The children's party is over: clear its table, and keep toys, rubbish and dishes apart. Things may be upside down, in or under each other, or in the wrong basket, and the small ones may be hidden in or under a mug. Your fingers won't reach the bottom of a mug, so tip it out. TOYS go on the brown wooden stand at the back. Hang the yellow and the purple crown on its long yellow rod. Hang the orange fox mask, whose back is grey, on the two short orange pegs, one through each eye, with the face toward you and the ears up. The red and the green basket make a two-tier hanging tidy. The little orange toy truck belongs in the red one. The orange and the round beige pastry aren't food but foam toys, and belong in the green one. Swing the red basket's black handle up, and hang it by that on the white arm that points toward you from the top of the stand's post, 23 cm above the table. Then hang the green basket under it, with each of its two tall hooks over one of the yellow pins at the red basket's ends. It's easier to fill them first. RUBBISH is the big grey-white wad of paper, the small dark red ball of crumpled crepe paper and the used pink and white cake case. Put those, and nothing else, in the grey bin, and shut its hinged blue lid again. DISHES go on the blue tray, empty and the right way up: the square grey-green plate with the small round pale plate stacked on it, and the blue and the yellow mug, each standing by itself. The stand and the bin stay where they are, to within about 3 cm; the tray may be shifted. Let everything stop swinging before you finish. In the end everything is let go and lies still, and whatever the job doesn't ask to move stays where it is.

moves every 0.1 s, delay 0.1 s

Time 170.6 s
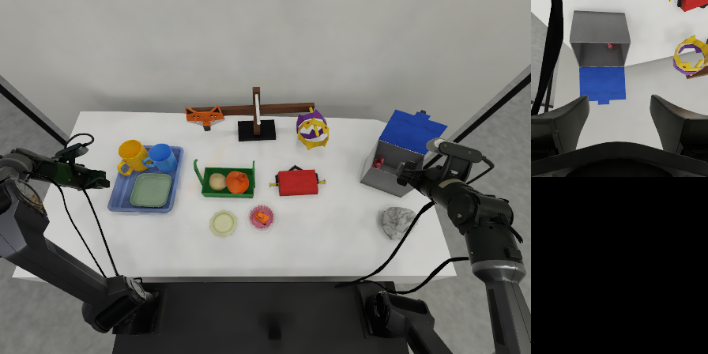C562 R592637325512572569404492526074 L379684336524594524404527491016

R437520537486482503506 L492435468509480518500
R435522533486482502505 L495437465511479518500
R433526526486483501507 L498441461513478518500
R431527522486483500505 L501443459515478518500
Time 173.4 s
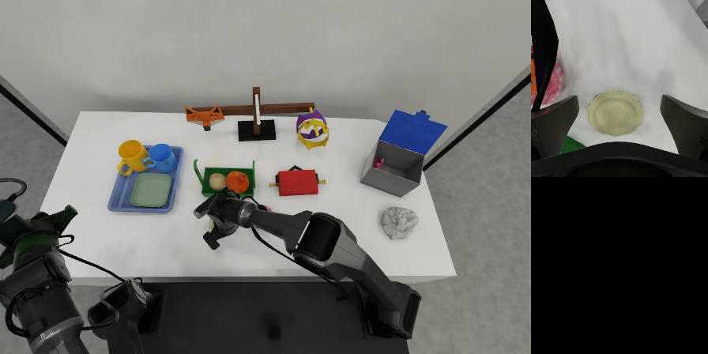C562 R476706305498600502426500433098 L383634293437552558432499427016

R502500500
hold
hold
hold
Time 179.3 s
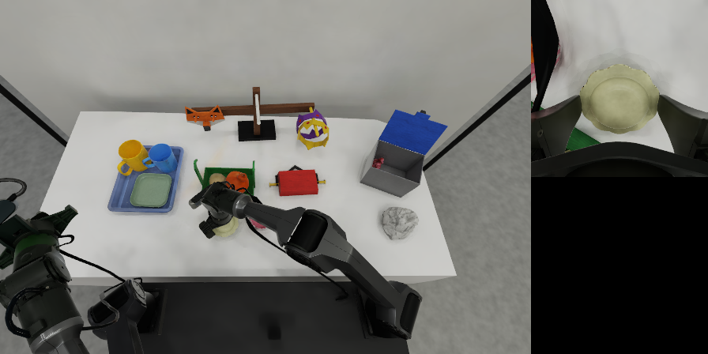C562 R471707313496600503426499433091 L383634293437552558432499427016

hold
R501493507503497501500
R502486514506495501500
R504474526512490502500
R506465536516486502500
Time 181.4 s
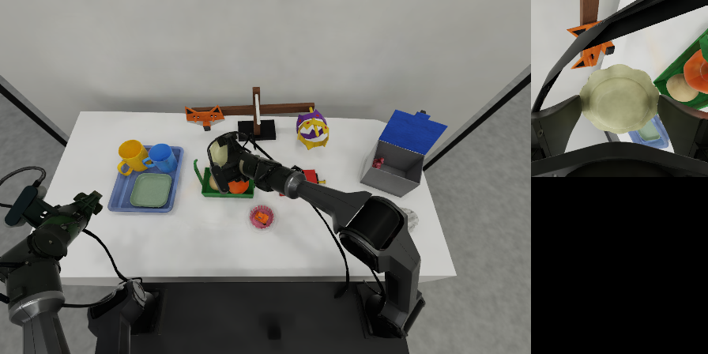C562 R474664354443554561534584457091 L400649306476575562433533434054

R496469484537468492500 L566525520491505458522
R497469480537470495500 L568521517489504458515
R497475472534470497500 L570515513487504459521
R497481465532469497500 L572511511485504459516
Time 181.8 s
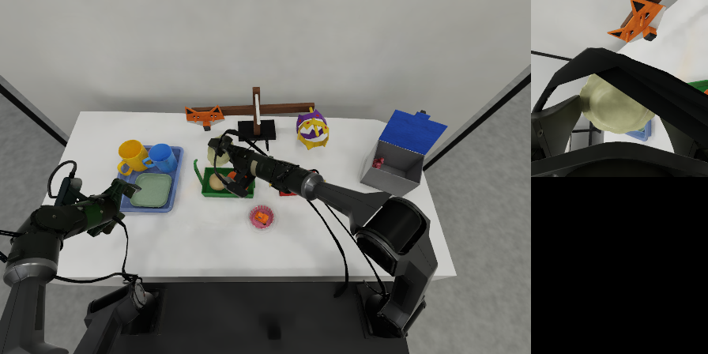C562 R473655349425537554548587507091 L421657312516583554449553433082

R497493456527469498500 L573506507483503459514
R498503450523469498500 L573502505482503460508
R500513448517471500500 L572497503480502460500
R503519449513473500500 L570493501479502461500
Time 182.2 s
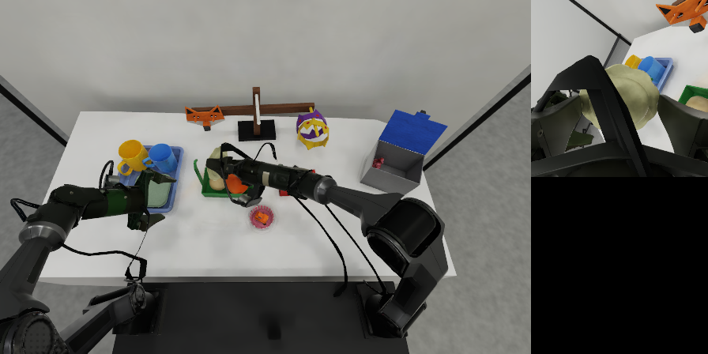C562 R473653335409526534540578548091 L443660315553577537471557423099

R504521456508478501500 L562490500479502466500
R504523462504481501500 L554489500480502470500
R504522470502486501500 L541490499484501476500
R504520476500489501500 L532491499487501481500
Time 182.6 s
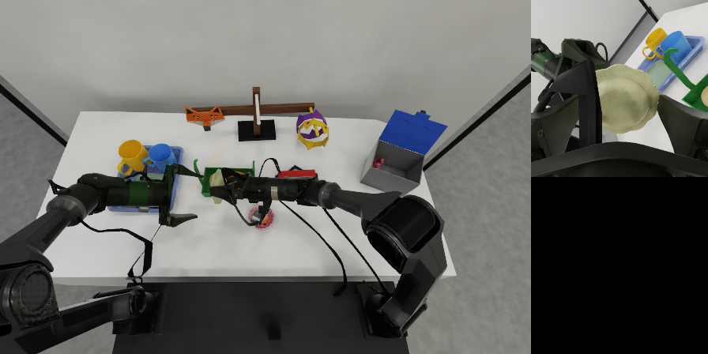C562 R474658321403522513525573563091 L462658316577560521488546412099

R503514486500494500500 L520494498492500488500
R502509493499497500500 L511496498495500493500
R501506497 L506497498497500495500
R501506498 L504498497497501496500
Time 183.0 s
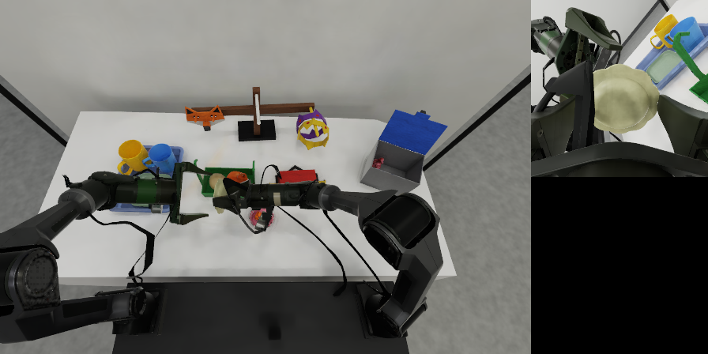C562 R475660317402521507520573565091 L468656316583553518494541409099

R501506498 L504498497497501497500
R501506498 L504498497497501497500
R500505498 L503499498498501497500
R500503499 L502499499
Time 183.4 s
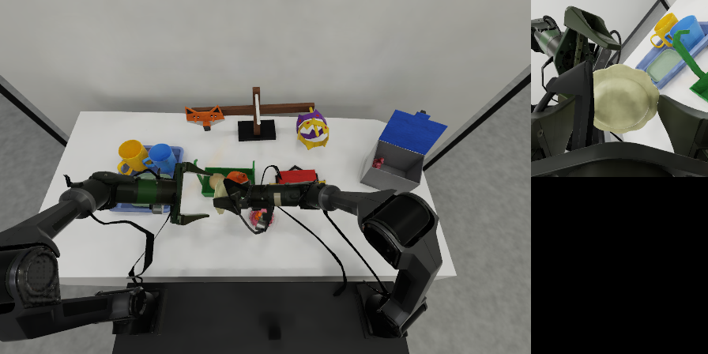C562 R475661317402521506520574565091 L468656316584552517494539408099

hold
hold
hold
hold
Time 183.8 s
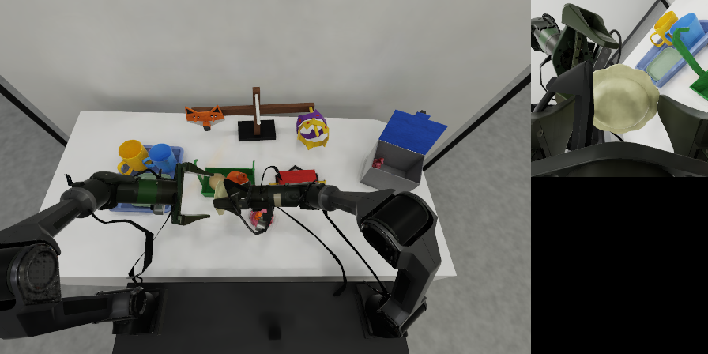C562 R475662316402521506520574565091 L469656315585551516494538408099

L507501499500498500500
L515501498499497500500
L521504497498496501500
L521506497497494501500
L515513501497495501500
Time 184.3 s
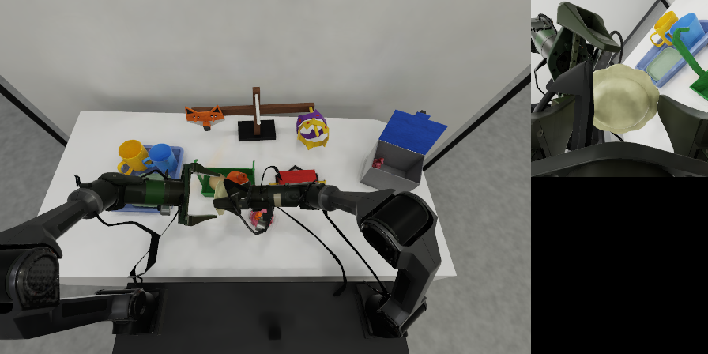C562 R475662316402521506520574565091 L474656315585550516495538408099

L509519505498496501500
L505522506499497502500
L503523506
L501517503
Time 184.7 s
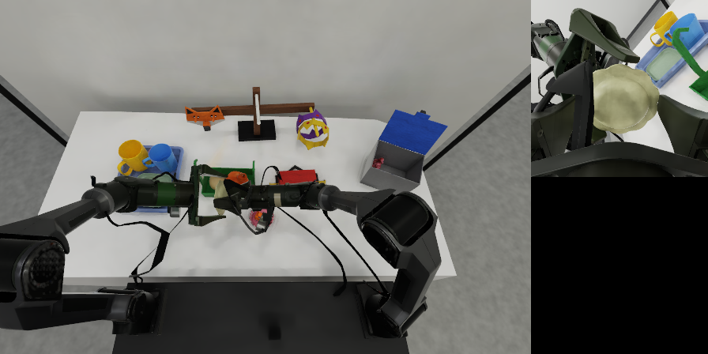C562 R475662317402521506520574565091 L478660317585550518498536407099

L499511501
L499507499
L498506498
L498506498
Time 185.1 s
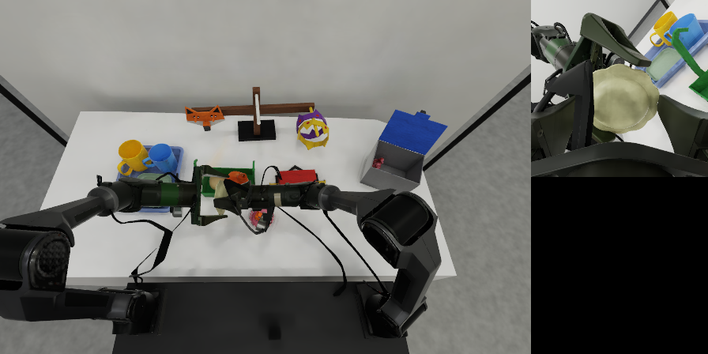C562 R475662317403521506520574564091 L479662317585550518499536407099

L498506498
L499505498
L499503498
hold
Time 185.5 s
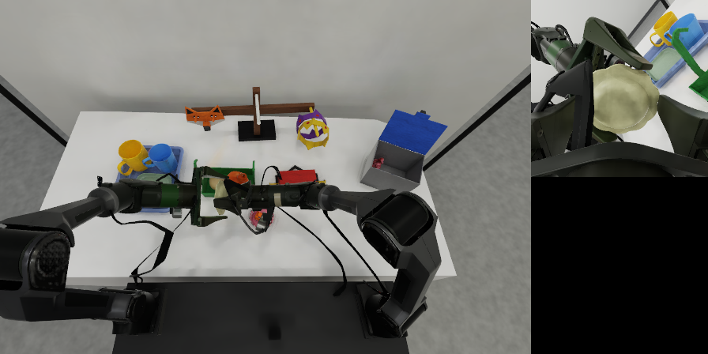C562 R475662317403521506520574564091 L478663317584551519499536407099

hold
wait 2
L500500500500500500495
L500500500500500500495
L500500500500500500490
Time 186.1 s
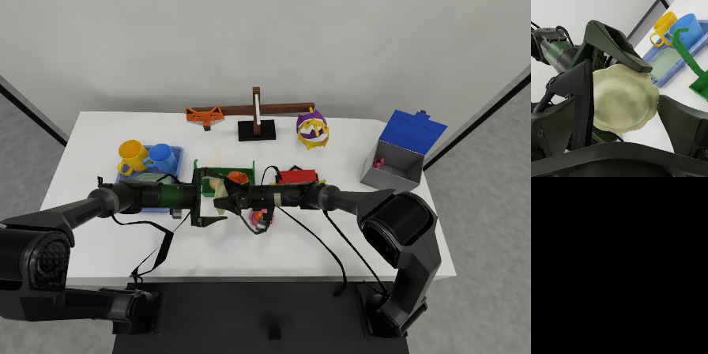C562 R475662317403521506520574564091 L478664317584552519499536407096

L500500500500500500490
L500500500500500500490
L500500500500500500495
L500500500500500500495
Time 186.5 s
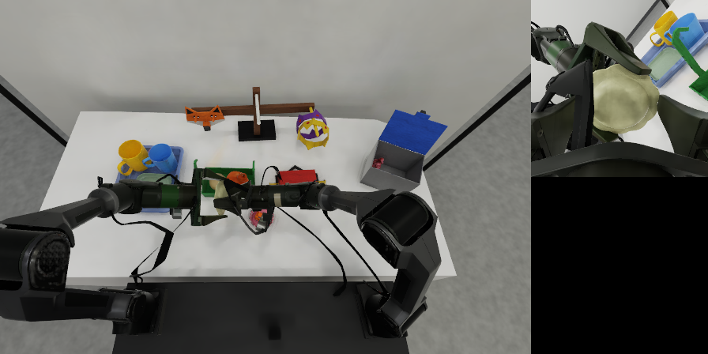C562 R475662317403522506520574565091 L478664317584552519499536407091

L500500500500500500495
L500500500500500500505
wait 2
R500500500500500500514
R500500500500500500509
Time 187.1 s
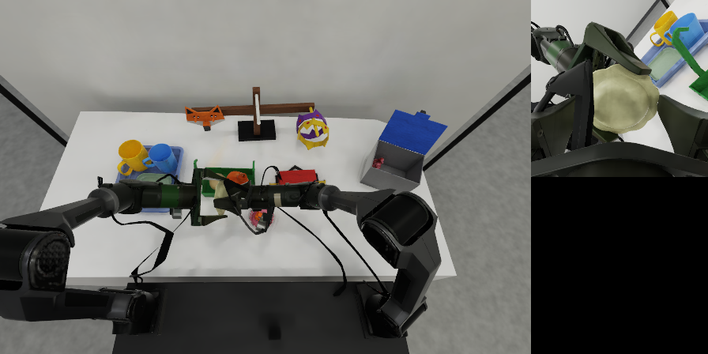C562 R475662317403522506520574565092 L478664317584552519499536407091

R500500500500500500506
hold
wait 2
R515497499
R529495498
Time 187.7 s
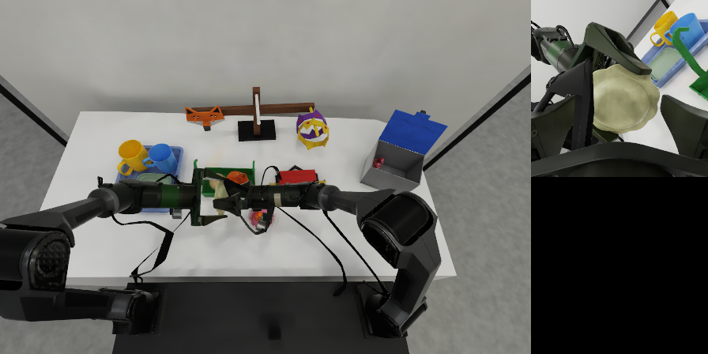C562 R475662316402521506520574564098 L478664317584552519499536407091

R526495499
R516496500
R506497500
R503498500
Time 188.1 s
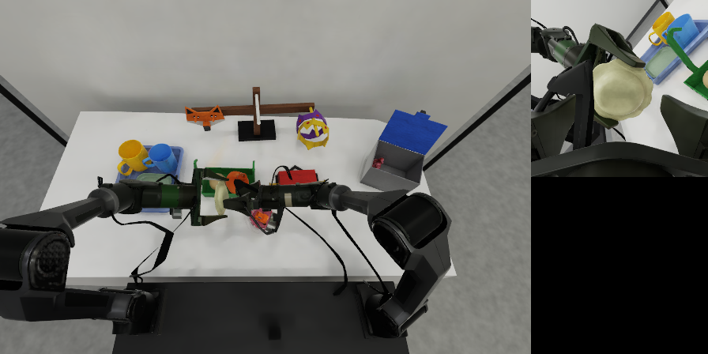C562 R481661316402521505520574564098 L478664317584552519499536407091

R503499500
R503499500
R502499501
hold
hold
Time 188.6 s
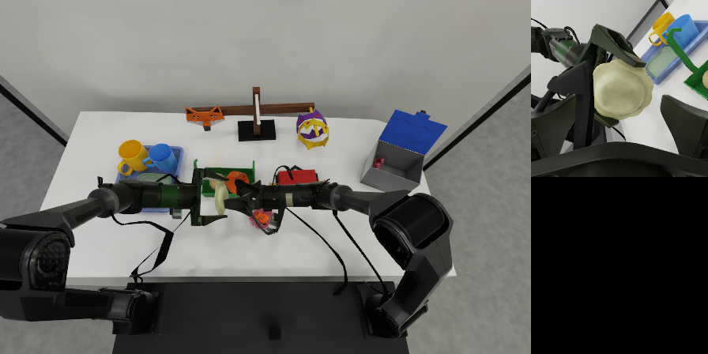C562 R482661316402521505520574564098 L478664317584552519499536407091

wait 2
R505500511500506499500
R511500523500511498500
R523501542500522495500
R533503556499530493500
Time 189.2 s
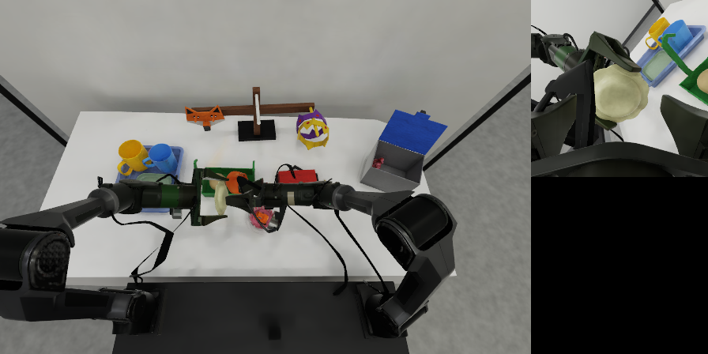C562 R484660319403522511524574563098 L478664317584552519499536407091

R543506561497535491500 L492509499500502506500
R549508560495537491500 L483519498500503512500
R555511553492537491500 L466534497501505523500
R559514547490537491500 L451543499502507531500
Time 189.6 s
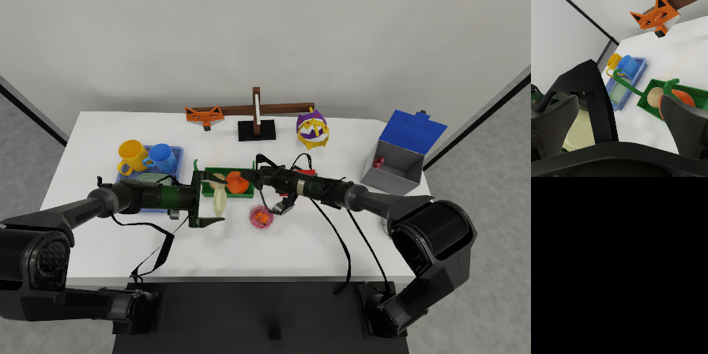C562 R497660338416530545550573547098 L476667315580558516493536407091

R562520538485537491500 L440544501504508535500
R563525531481537491500 L434542503505509536500
R561533520474535493500 L429536505505510535500
R558539511470534495500 L426532507506510535500
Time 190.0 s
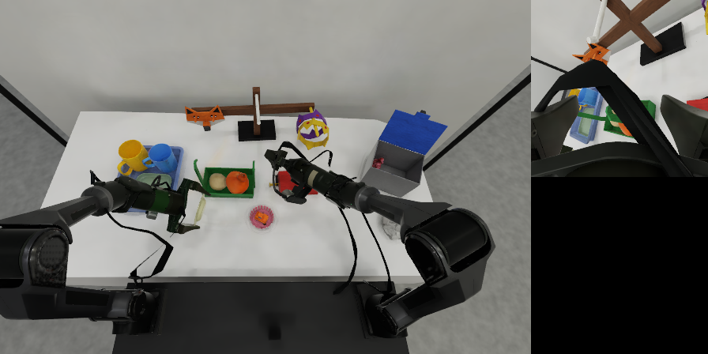C562 R517666350443546568569572509098 L457682314555583511470532410091

R553542506467535498500 L424526511507511535500
R548542505466536499500 L423521515509511535500
R545543506466538500500 L424516522512513534500
R543546506466539500500 L425512528514515533500
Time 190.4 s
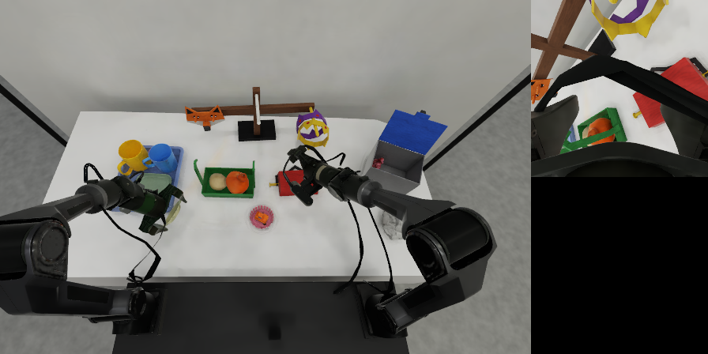C562 R534678352471571564565564458098 L433691315522597511447522418091

R537545504467537501500 L431509537518521530500
R530542501468534501500 L438506544521527529500
R513539497466530506500 L446506548523533528500
R500537493464528510500 L452507549524537529500
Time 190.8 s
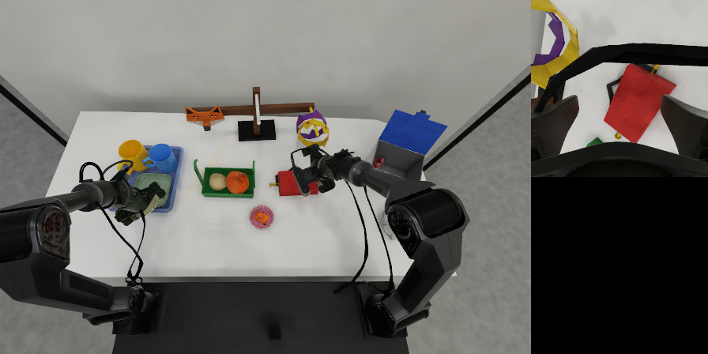C562 R546693354494592539534538414098 L409696327493595530420513442091

R486529491466521513500 L462508544522537527500
R477522490468514514500 L469508539520534527500
R475514491475508513500 L485506533519530519500
R476508492480504512500 L499504530518528513500
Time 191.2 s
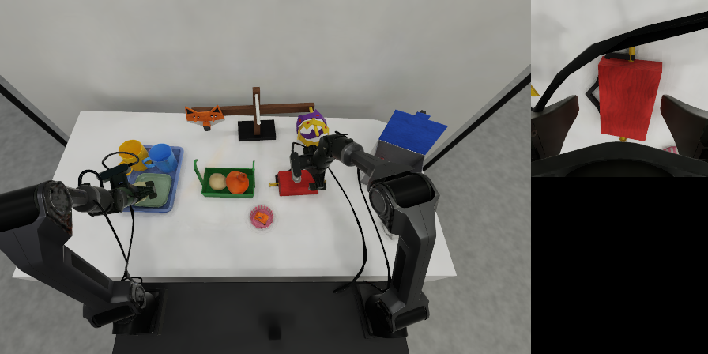C562 R542700354487598512510514401098 L399700338486584552403499476091

R485505492487501507500 L512503523515525505500
R492503493493499504500 L518502518513522500500
R496502495496498501500 L518501512510516498500
R497501496497498501500 L515499509508511497500
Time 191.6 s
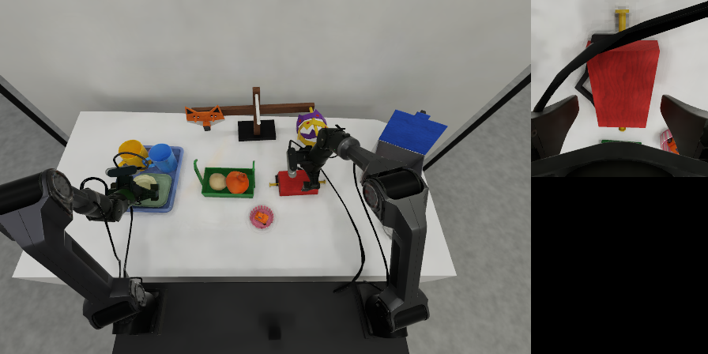C562 R538702353480598502505503400098 L402703344498575566400495503091

R498501496497498501500 L508498506505505498500
R498502496497498501500 L504497504503502498500
R498501497 L501497503502500498500
R499500498 L501497503
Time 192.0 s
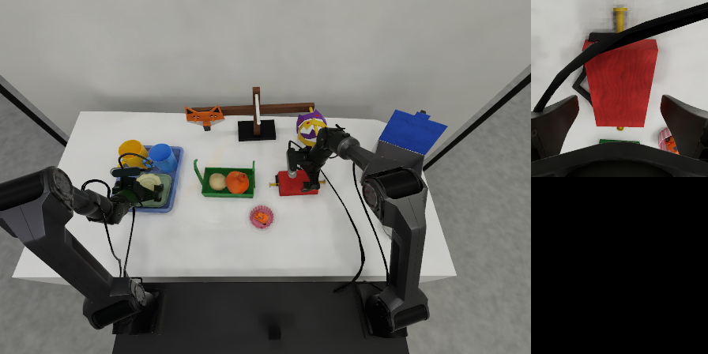C562 R537702352479598499507501400098 L405703345504573568401496510091

R499500499 L500497503
L500497503
L500497503
L500497503
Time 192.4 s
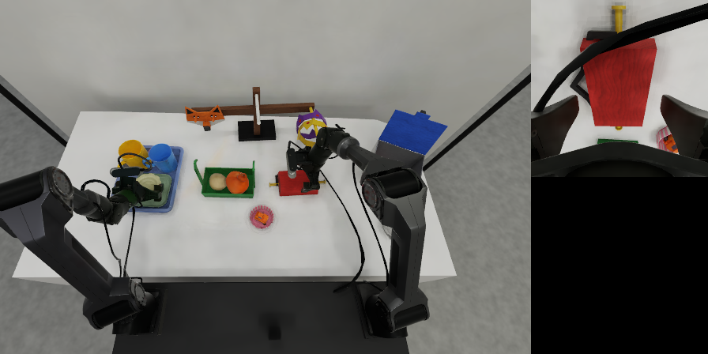C562 R537702352479598499507500400098 L405703346504573569400497509091

L500498502
hold
hold
hold
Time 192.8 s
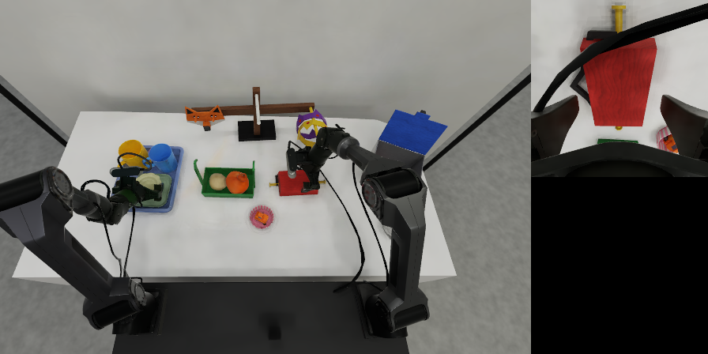C562 R537702352479598499507500400098 L405703346505572569400498509091

L498506502502500500500
L497513502502500499500
L498518502
L497519502502500500500
L497517503
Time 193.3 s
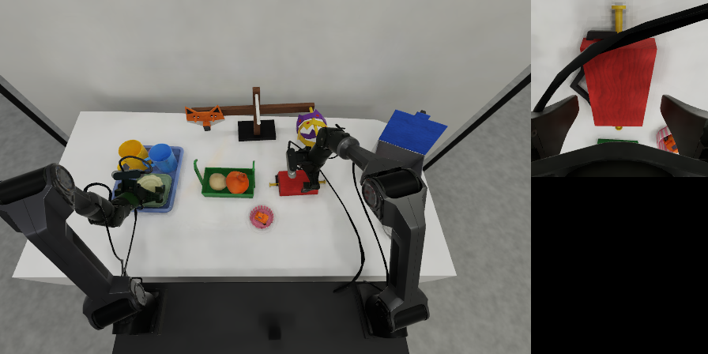C562 R537702352479598499507500400098 L405707346507571570400500510091

L497515503
L497509503
L497504502
L497500502501500501514
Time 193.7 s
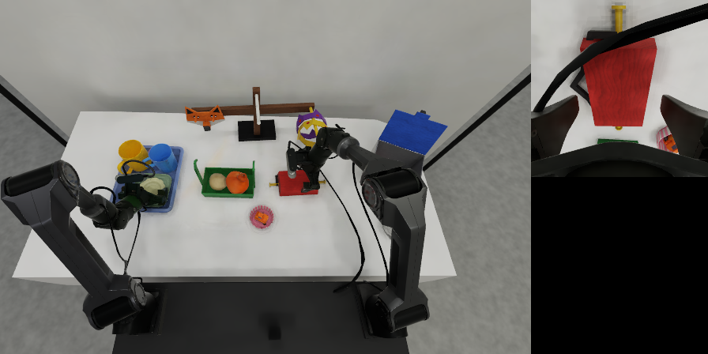C562 R537702352479598499507500400098 L406712346507571571400500510091

L497500502501500501509
L498500501500500501506
hold
hold
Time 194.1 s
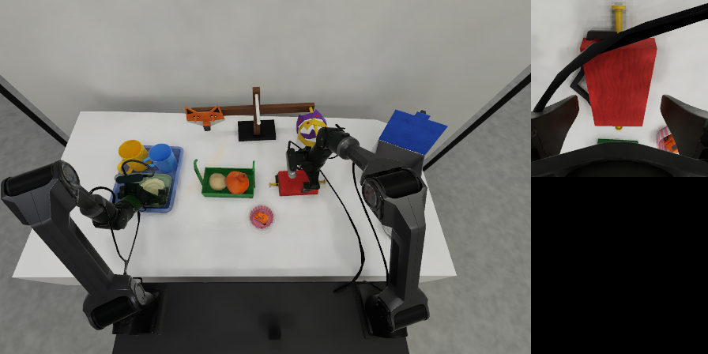C562 R537702352479598499507500400098 L405712346507570571400500509099

hold
hold
hold
hold
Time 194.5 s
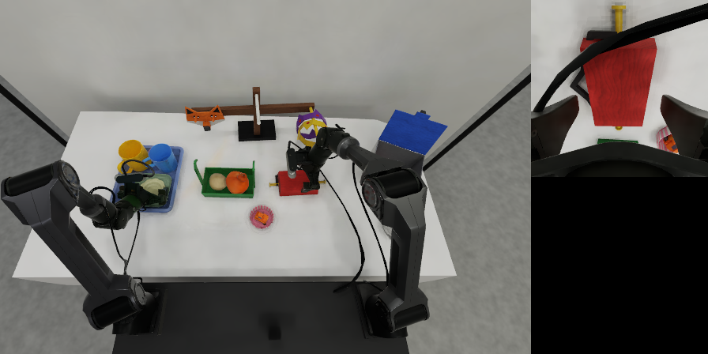C562 R537702352479598499507500400098 L405712347506570571400499509099

hold
R497512500
R495525501
R494529501
R493527502
R494516502502500500460
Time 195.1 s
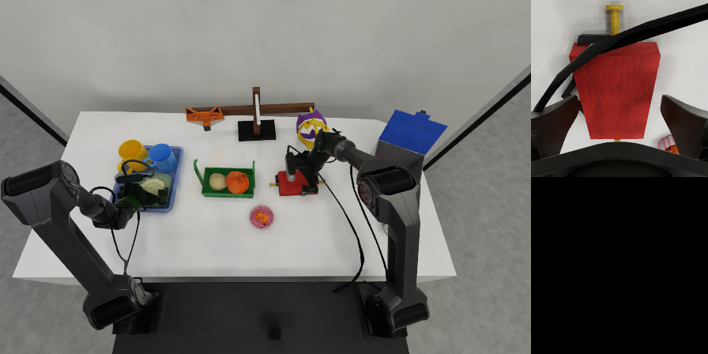C562 R537709351479598497506498400098 L405712346506570571400499509099

R495507501502499500460
R496502500502499500460
R496503500502499500460
R496503500502499500460
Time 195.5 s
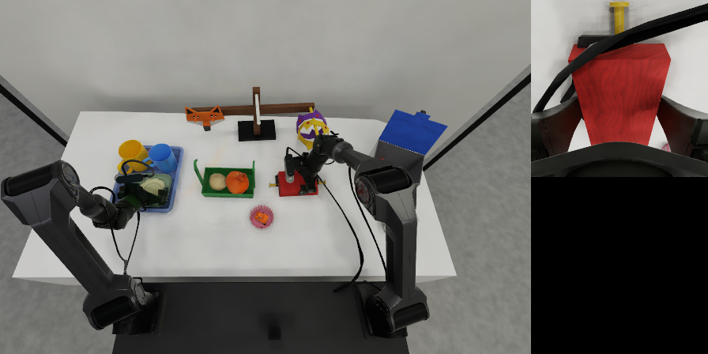C562 R536711352479598497506498400085 L405712346506570571400499509099

R496494500
R497485499
R499477499
R500470500
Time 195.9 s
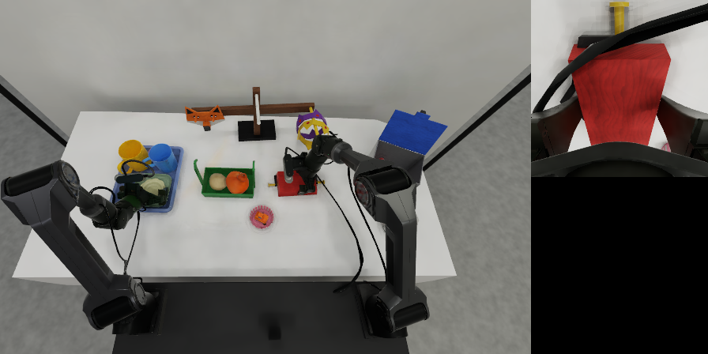C562 R535710352479598499507500400085 L405712346506570571400499509099

R501476499
R501485499
R501490501
R501492501
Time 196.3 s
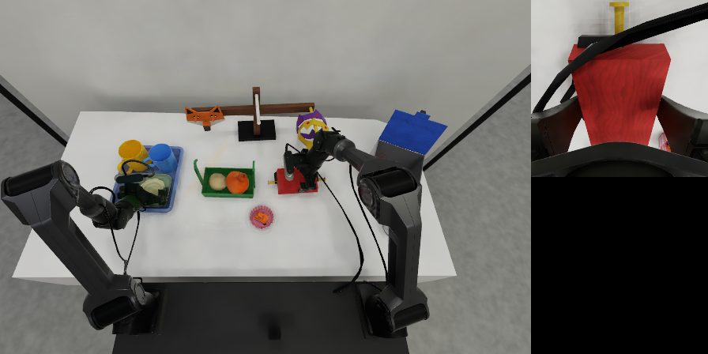C562 R535705352478598499507500400085 L405712346506570571400499509099

R501492501
R501492501
R501493501
R500495502
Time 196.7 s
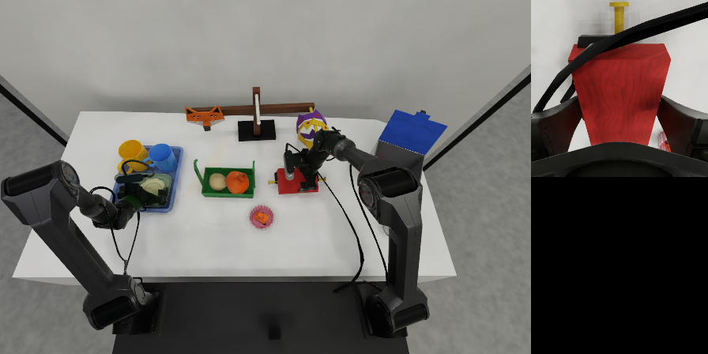C562 R535704351479598499507500400085 L405712346506570571400499509099

R500497501
hold
hold
hold
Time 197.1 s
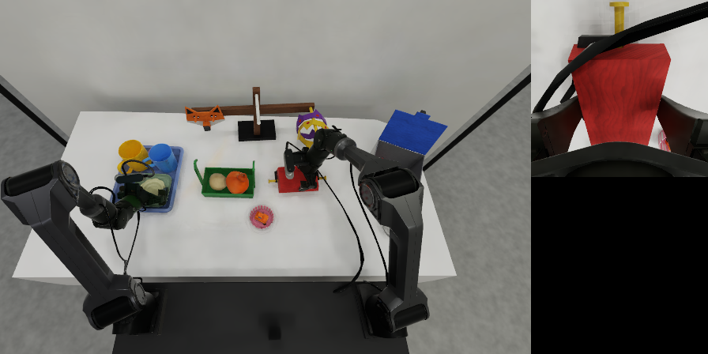C562 R535703352479598499507501400085 L405712346506570571400499509099

hold
R498498489497506501490 L499494495
R496496478494512503490 L499489490
R492492463489524507490 L504480486501503501500
R488490453486532510490 L509474483502505502500
R481486453482539511490 L520466489505511504495
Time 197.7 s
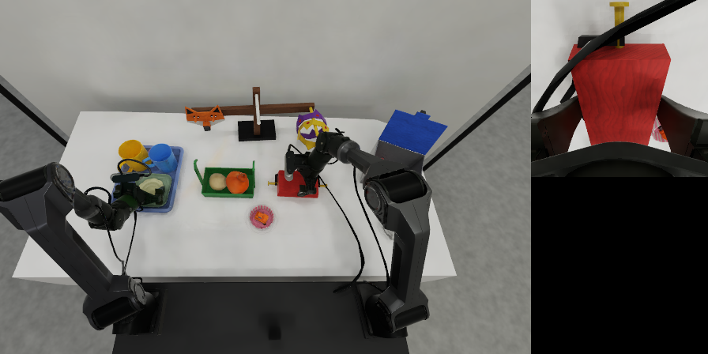C562 R534700344475597495492492401085 L404707345505569572400497510099

R476483458481542512490 L528460497507516506495
R472479464478543513490 L538452507511522509490
R471478467477543513490 L549447513513526512490
R470476470474543513490 L557446511515529512490
